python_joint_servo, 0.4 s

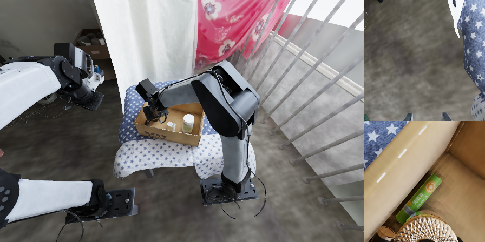R joints 41 113 72 -20 9 17, 368 51 59, 46 18 -87, 37 -93 0, 49. L joints 1 79 66 -50 -15 24, 329 282 192, 43 28 -86, -23 -89 -40, 27. Camera -65 -17 580, 59 -10 -80, -11 -99 4
right.servo_j([0.710, 1.973, 1.254, -0.356, 0.164, 0.292])
right.gripper.move(0.049)
left.servo_j([0.017, 1.379, 1.147, -0.872, -0.269, 0.412])
left.gripper.move(0.027)

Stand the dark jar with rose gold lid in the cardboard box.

right.servo_j([0.723, 1.995, 1.274, -0.361, 0.178, 0.319])
right.gripper.move(0.037)
